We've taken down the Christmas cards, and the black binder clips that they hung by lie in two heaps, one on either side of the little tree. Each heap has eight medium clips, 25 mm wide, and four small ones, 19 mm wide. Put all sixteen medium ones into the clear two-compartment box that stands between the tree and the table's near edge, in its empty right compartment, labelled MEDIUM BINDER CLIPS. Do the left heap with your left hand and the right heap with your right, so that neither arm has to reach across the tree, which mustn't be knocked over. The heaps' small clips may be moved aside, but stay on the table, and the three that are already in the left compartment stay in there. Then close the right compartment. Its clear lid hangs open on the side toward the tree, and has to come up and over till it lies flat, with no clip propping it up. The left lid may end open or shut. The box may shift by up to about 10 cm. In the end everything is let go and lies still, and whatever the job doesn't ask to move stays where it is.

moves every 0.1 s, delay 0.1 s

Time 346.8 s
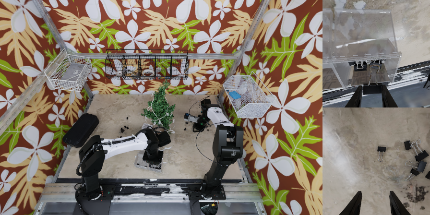C550 R558704371480598509541500591041 L492704311508598480597488479025

R499500532500482503500 L508488497499501496490
R497501531499482503500 L508488497499501496490
R496502529499482503500 L508488497499501496490
R495501516498487503500 L507490497499501497490
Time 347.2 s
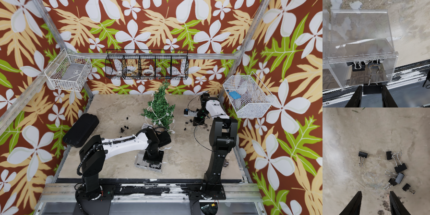C550 R559705384479598507524498597041 L493704311509597480597487479025

R494502513498488503500 L504492497
R494502511497488503500 L501495497
R494503516498488503500 L499498498
R493503508497491503500 L498498499
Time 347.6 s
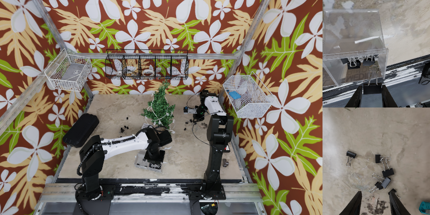C550 R560706392479598506513497599041 L494702310511597479596484478025

R493504502497492504500
R493504502497493504500
R493504505498493503500
R493505505498494503500
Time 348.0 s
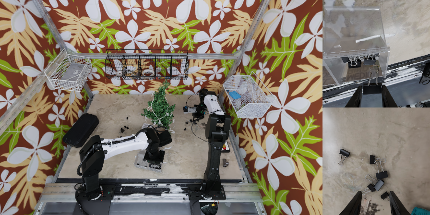C550 R560708395478598503505498600041 L494702310510597478596485478025

R493505503497494503500
R494505503498495503500
R493505504498494503500
R494504501497496503500
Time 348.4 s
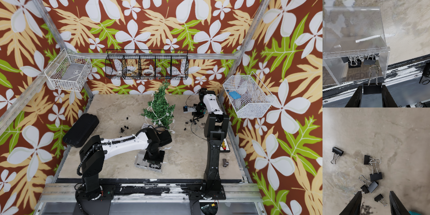C550 R560710398478598502500497600041 L494702310510597478596485478025

R494502500497497503500
R494501496497498503500
R493500495497499503500
R493500496498499503500
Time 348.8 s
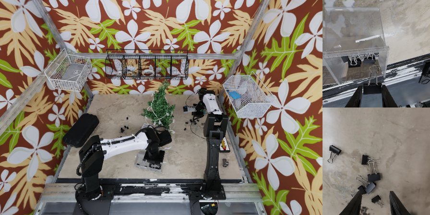C550 R560710399478598502498498600041 L494701310511597478596484478025

R493500496498499503500
R494500497498500503500
R496500498
R497500499
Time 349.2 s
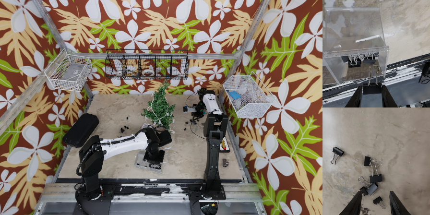C550 R559710398476597500497499600041 L494701310511597478596484478025

R498500500
hold
hold
hold
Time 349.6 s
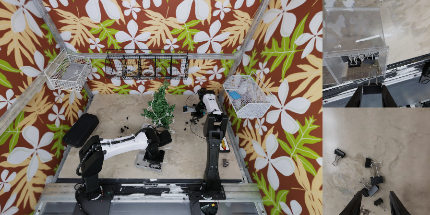C550 R559710398475597499497500600041 L494701310511597478596484478025

R498505501500493500500 L500503500499497503490
R496510502500487500500 L499504501497493506490
R496515501500485500500 L499506501495490509490
R496518498500486500500 L498509501493488511490
R497516497500491499500 L498519499493490510490
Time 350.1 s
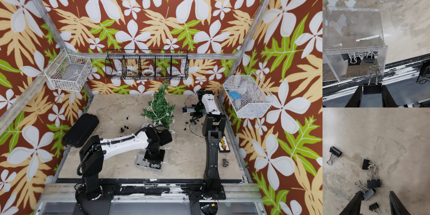C550 R558713399475597497488500599041 L495700310510597478597486482025

R499516497500494499500 L498526496494493509490
R500514499501497499500 L499522497496495506490
R501514501 L500523497496496505490
R501513501 L500525497497497504490
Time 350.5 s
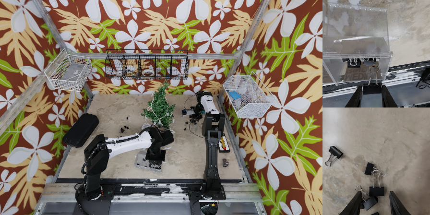C550 R557718397475597494483501599041 L495703310506597476599490486025

R501510502 L500527496497497504490
R501506503502498499500 L499524496497497504490
R501502503503498499500 L500522497497497504490
R501502503503498499500 L500521497497497503490
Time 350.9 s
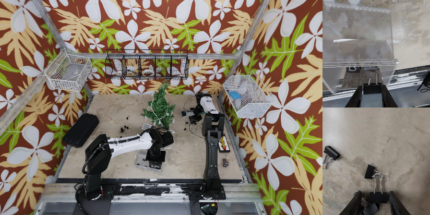C550 R557720397475597494483502598041 L495706310506597476599491487025

R501502503503499499500 L499523496497498504490
R501502503 L498524495497498504490
R502502503 L499523496497498504490
R501502503 L499520496497498504490
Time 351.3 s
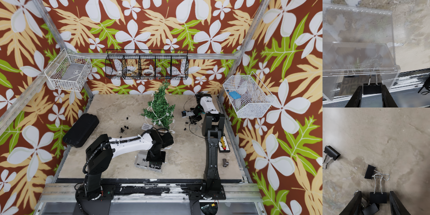C550 R557720397475597494482501598041 L495709310506597476599490488025

R501502503 L499517496497498504490
R501502503 L498515496497498504490
R502502503 L498514495497498504490
R501502502 L498514495497498504490
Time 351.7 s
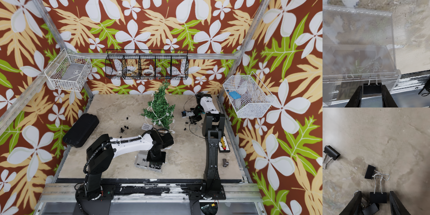C550 R557720397475597495482500598041 L495710310507597476599490488025

R501502501 L497512496497498504490
R501502501 L498508497498499502490
R501502501 L499503499
R501502501
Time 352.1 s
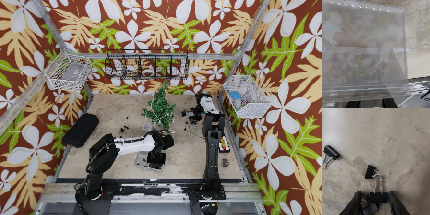C550 R557720397475597495482500598042 L495714309504596474599493489025

R501502501
R501502501
R501502501
R501502501
R501502501
R501502501
R501502501
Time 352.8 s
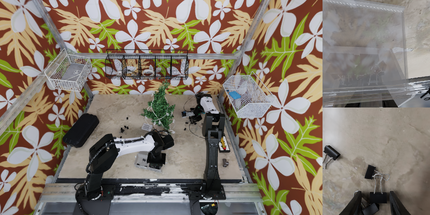C550 R557720397475597495482500598042 L495714309504596473599493489025

R501502501
R501502501
R501502501
R501502501500500499471 L500499501500500500514
R501502501500500499471
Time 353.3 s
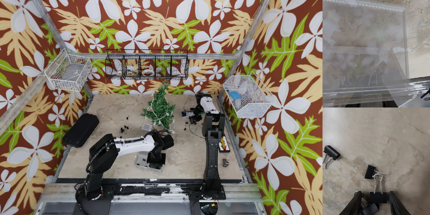C550 R557720397475597495482500598035 L495714309504596473599493489026

R501502501500500499485
R502502500499500499490 L501499500500500500490
R502502500499500499490 L501499500500500500490
R502502500499500499490 L501499500500500500494
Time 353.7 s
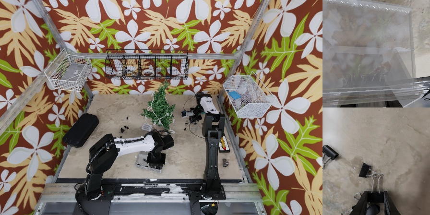C550 R557720397475597496481499598024 L495714309504596473599493489031

R502502501
R501502501
hold
R500492496 L496490503
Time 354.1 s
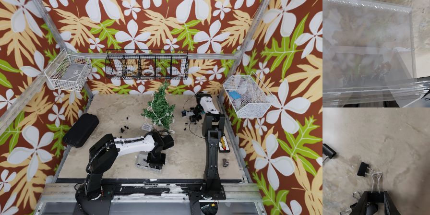C550 R558720398476597497481498598024 L495714309503596473599493489028

R500482494 L492481506
R500467486 L489468506
R499452478 L488456508
R498450466 L480453507503509497500
